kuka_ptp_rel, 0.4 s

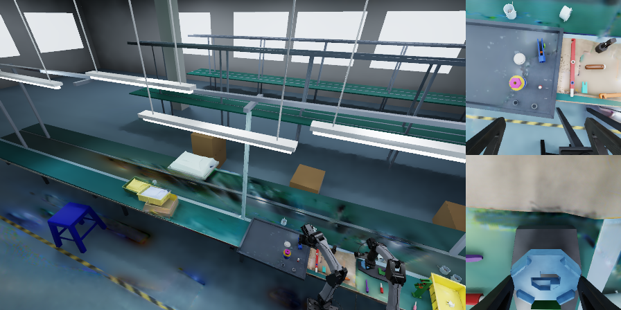R joints 7 126 103 -66 1 -77, 424 -140 56, 1 0 -100, 99 -10 1, 72. L joints 41 88 111 -88 20 37, 271 367 330, 51 1 -86, 0 -100 -2, 92. Camera -861 589 1754, 80 25 -54, 30 -95 0

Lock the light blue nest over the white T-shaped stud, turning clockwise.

R: PTP_REL {A1 -0.05, A2 -0.15, A3 -0.26, A4 0.14, A5 0.00, A6 -0.04}
R: GRIP(64.9)
